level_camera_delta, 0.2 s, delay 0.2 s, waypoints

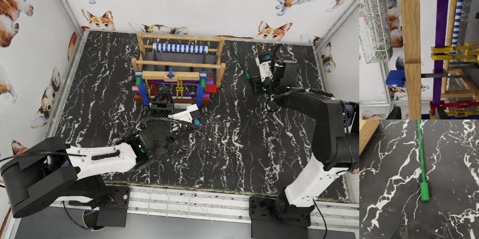R 317 747 504, -17 69 71, 96 -3 27, 35. L -41 594 352, 9 4 100, -1 100 -4, 35. Camera 801, 1 92 40, 100 -1 0

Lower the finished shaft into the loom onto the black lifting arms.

R500506511503495505501 L487495511503494499501
